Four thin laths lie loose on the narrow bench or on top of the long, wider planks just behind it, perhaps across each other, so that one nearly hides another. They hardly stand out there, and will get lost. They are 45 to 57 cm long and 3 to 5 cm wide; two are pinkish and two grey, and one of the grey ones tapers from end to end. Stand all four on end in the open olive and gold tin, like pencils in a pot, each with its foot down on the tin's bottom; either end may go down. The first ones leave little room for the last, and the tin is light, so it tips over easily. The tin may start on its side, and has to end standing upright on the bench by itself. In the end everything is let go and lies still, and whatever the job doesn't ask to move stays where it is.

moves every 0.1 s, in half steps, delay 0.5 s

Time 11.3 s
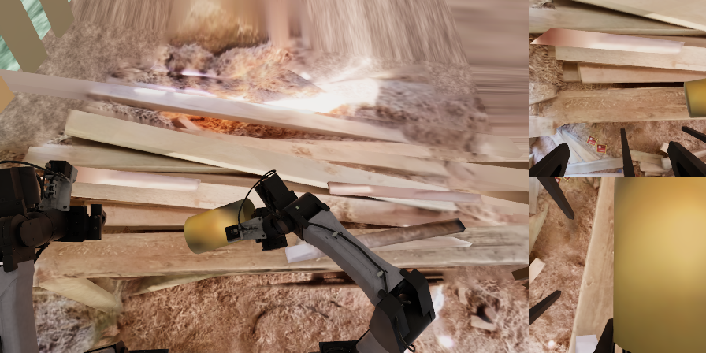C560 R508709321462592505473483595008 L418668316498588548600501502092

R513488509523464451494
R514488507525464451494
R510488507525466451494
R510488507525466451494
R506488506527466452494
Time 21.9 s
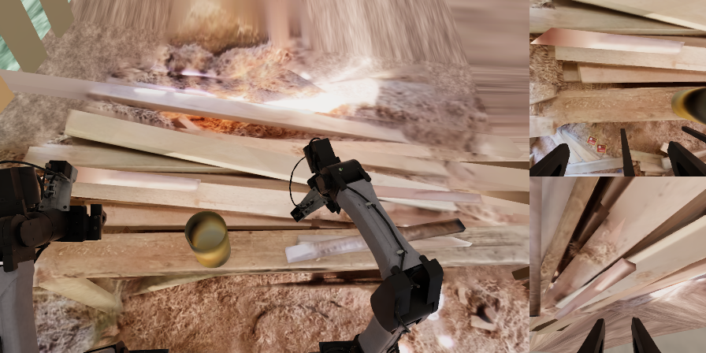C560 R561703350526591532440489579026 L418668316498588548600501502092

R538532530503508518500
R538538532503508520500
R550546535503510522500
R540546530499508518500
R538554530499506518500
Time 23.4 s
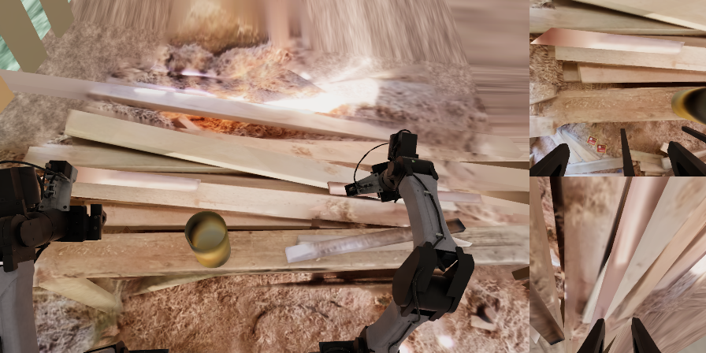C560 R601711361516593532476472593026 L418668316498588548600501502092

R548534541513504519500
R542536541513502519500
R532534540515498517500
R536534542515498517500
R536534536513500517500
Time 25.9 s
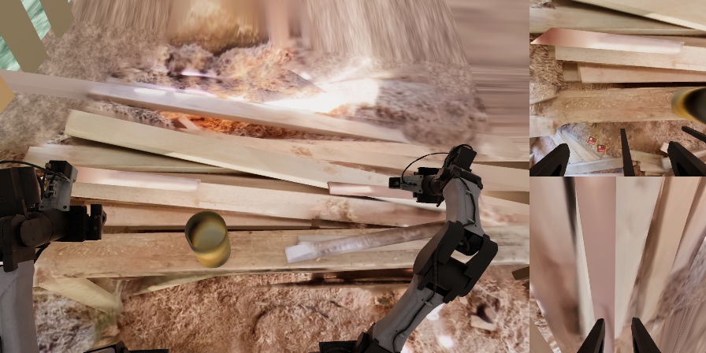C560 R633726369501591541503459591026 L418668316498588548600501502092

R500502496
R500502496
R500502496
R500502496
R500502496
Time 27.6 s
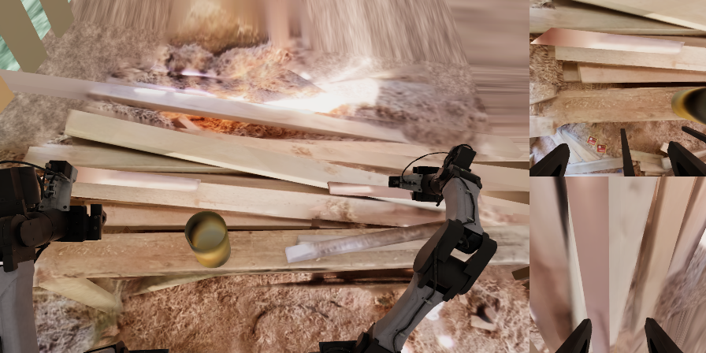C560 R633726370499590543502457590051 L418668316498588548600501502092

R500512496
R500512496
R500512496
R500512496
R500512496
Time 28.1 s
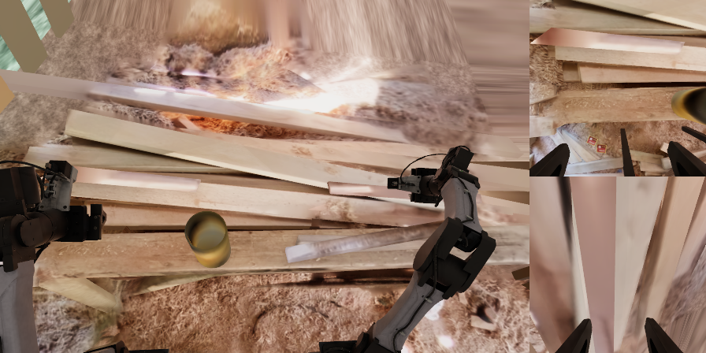C560 R633729370498591542502459591051 L418668316498588548600501502092

R500510496
R500508498
R500506498
R500504498
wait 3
R498506500
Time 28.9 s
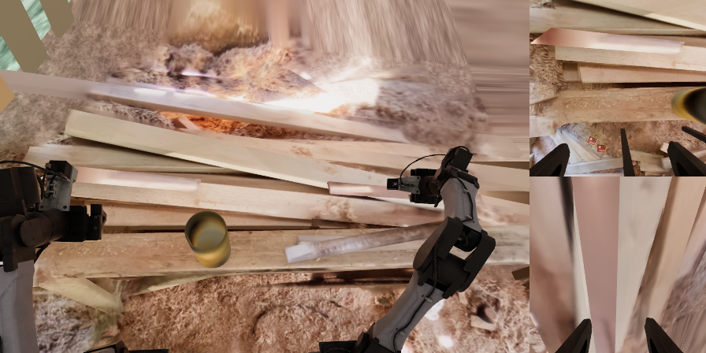C560 R633730370498591541502459591051 L418668316498588548600501502092

R498510500498500502500
R498522498496500504500
R498530498494500504500
R498534500494500504500
R498530502494500504500
R498522504
R500512506
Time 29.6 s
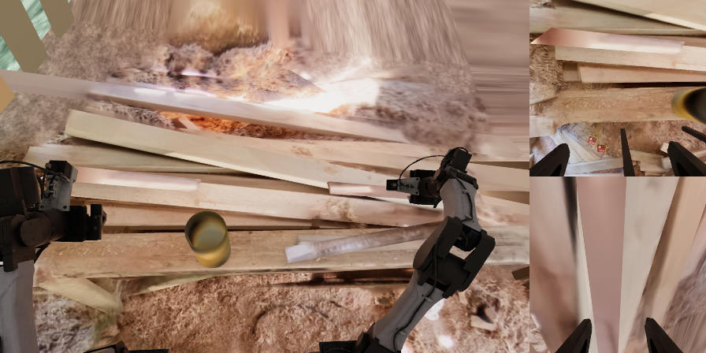C560 R633732369498592540503461592051 L418668316498588548600501502092

R499506510500500500500
R499506510
R497512510498500502500
R497504512
R499496516
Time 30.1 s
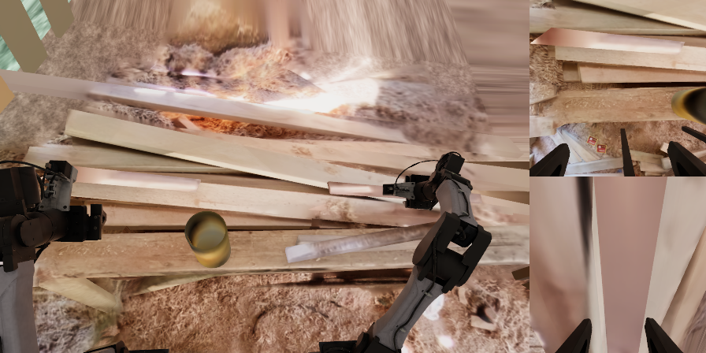C560 R632740368495594534504466594051 L418668316498588548600501502092

R499492518
R499492516
R497492514
R497492514
R497492514
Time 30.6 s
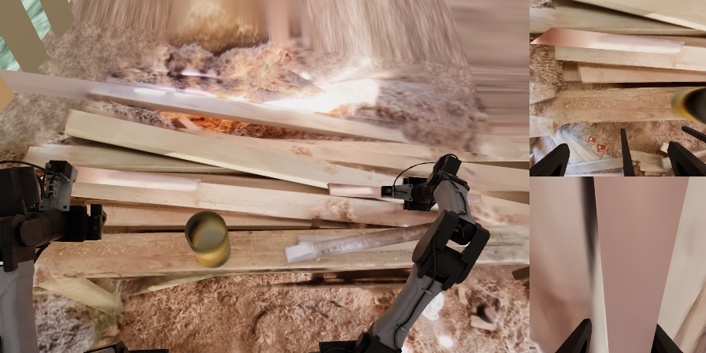C560 R632744368494594532504468595051 L418668316498588548600501502092

R497492514
R497492514
R499492512
R500494508
R502494508
R500496504
R498496502
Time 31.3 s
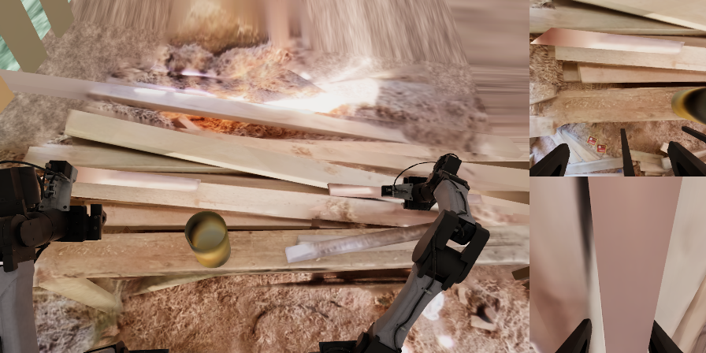C560 R632743369495594533504467594051 L418668316498588548600501502092

R498496502
R498496502
R498496502
R498496502
R498496502
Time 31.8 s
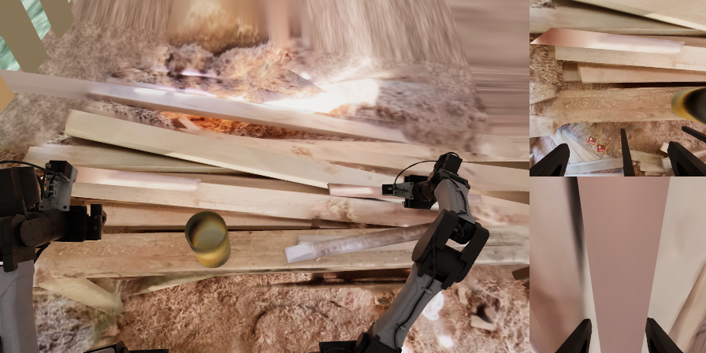C560 R633743370495594533504467594051 L418668316498588548600501502092

R498496502
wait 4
R498498500500498500460
R498498500500498500460
R498498500500498500467
R498500498500498502468
R498500498500498502468
R498494498
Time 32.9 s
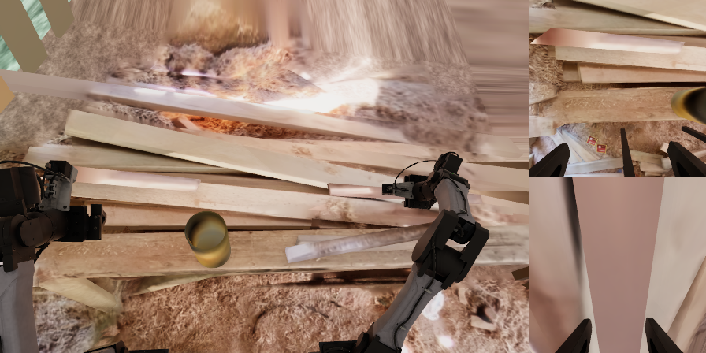C560 R633743370495594533504467594043 L418668316498588548600501502092

R500490498
R498474498
R498458496
R486436495
R472416494
R448392493502498502490
R430368494
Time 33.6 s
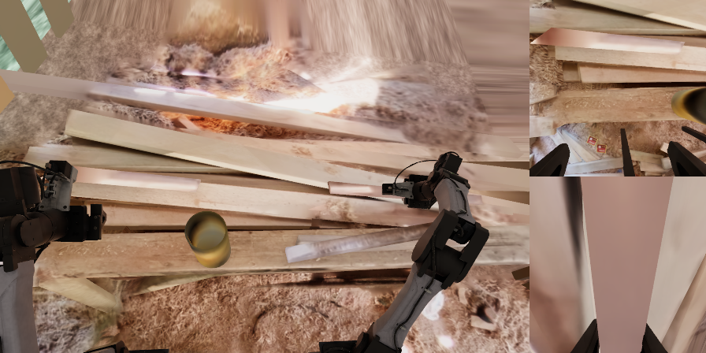C560 R633743370495594533504467594034 L418669316498588548600501502092

R410350497506500502490
R398348492506502502490
R389358483504504504490
R385370475502508506490
R388376467504510506490
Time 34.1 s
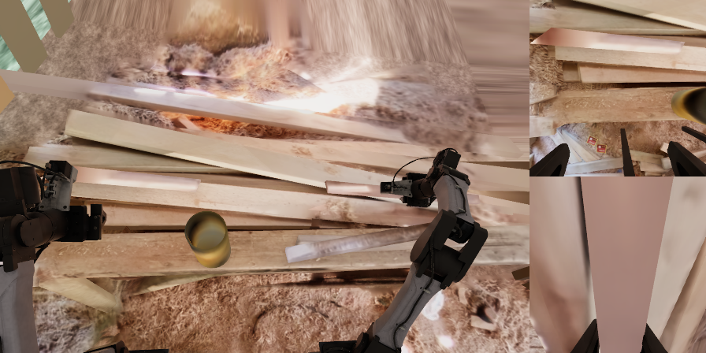C560 R628738369492595530503470595034 L418669316498588548600501502092

R392374465506512508490
R396370462510514509490
R396370458509514511490
R396370458511516513490
R396368458513516515490
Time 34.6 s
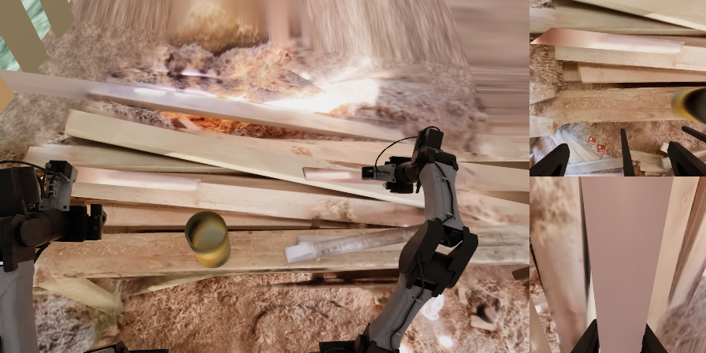C560 R605717370488594531501469595034 L418669316498588548600501502092

R399368454517516519490
R401368450519516523490
R401366450518518527490
R399364450520516531490
R397362452522516537490
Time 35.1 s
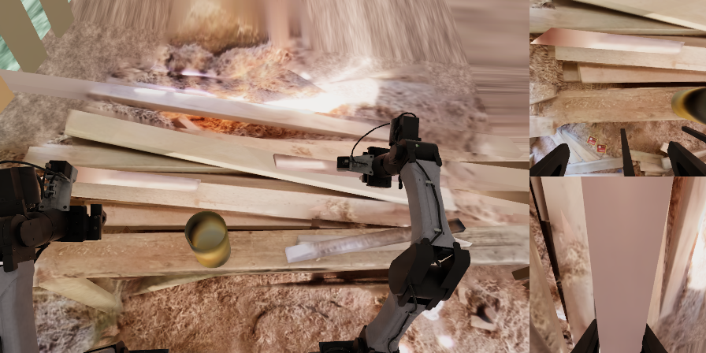C560 R581699365483593534505467594034 L418669316498588548600501502092

R397364448522514539490
R397362448521514543490
R397358448521512547490
R399358448521512551490
R399354450523510555490
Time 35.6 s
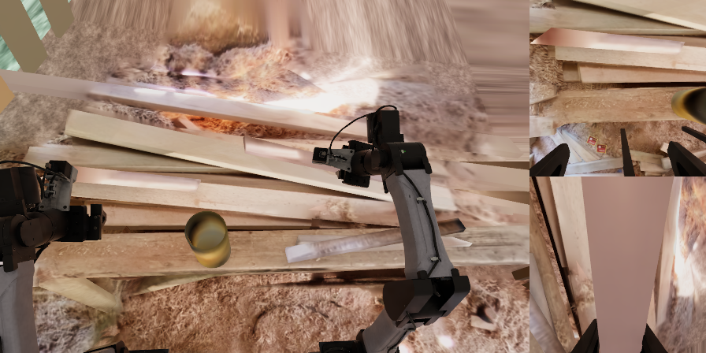C560 R559680358474587541515461591034 L418669316498588548600501502092

R399352452523508557490
R432374472523508547490
R429366476525508550490
R422358471525506556490
R437372478525504548490
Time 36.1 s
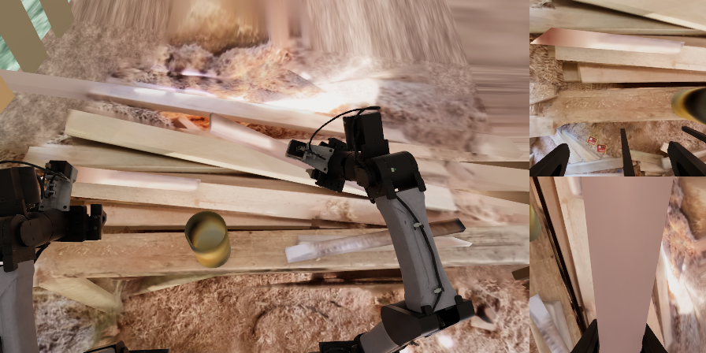C560 R538662348458577547527461588034 L418669316498588548600501502092

R428358470527502552490
R422348465525502558490
R443360475525502552490
R430352468525500556490
R438362472523502555490
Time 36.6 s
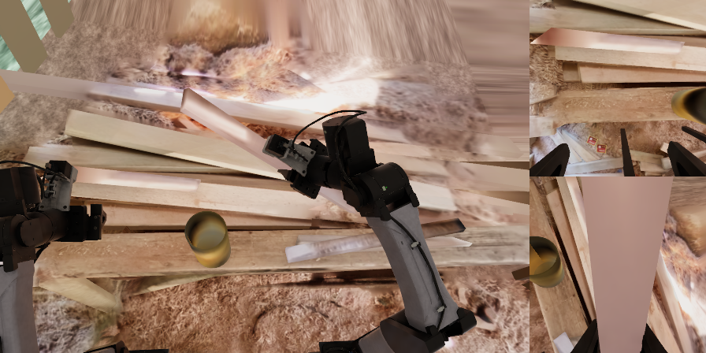C560 R520651341443566549537468587034 L418669316498588548600501502092

R434358468523502557490
R430360466521500555490
R457376481521504547490
R459378484519506547490
R453386485517506549490
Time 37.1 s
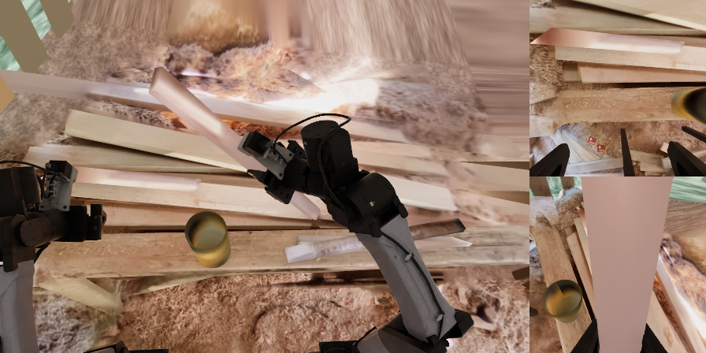C560 R505640334429553547541476588034 L418669316498588548600501502092

R439386478515502551490
R453396487515504545490
R456408495513504543490
R458416503512506539490
R456418501512506539490
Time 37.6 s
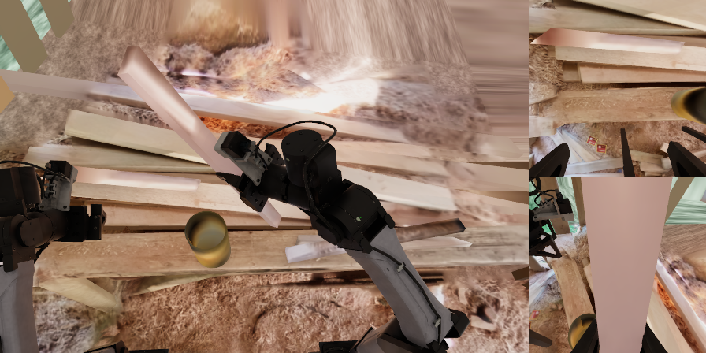C560 R492630326419538544541484590034 L418669316498588548600501502092

R460420502512506537490
R480418505514506533490
R488414507516508533490
R492414508516508533490
R488416505516506533490
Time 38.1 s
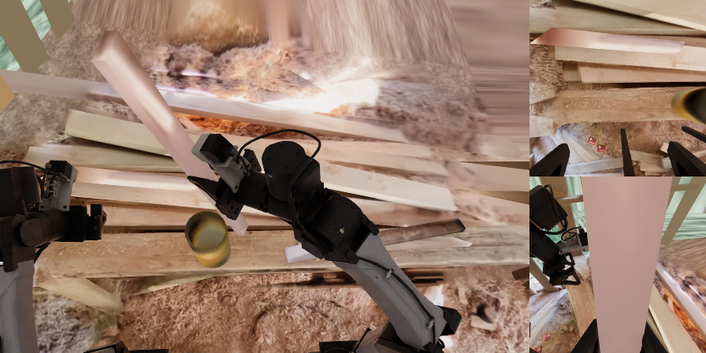C560 R481624321413527541540492591034 L418669316498588548600501502092

R488420505516506531490
R488424507514506529490
R492426508514506527490
R493424510516508527490
R495426510516508527490
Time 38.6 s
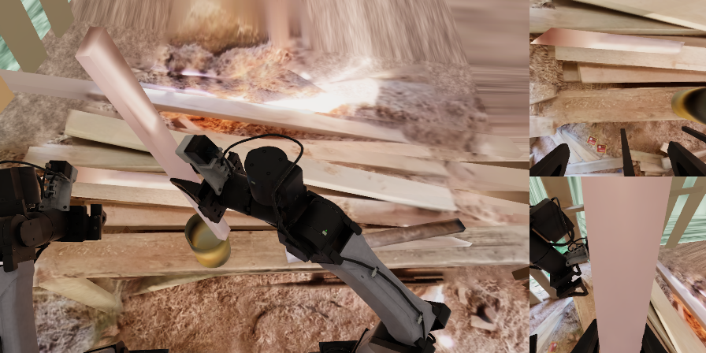C560 R475623319411523539540496592034 L418669316498588548600501502092

R499424510516508527490
R503426510516508527490
R505426510517508525490
R507426510517508525490
R508428508517506525490
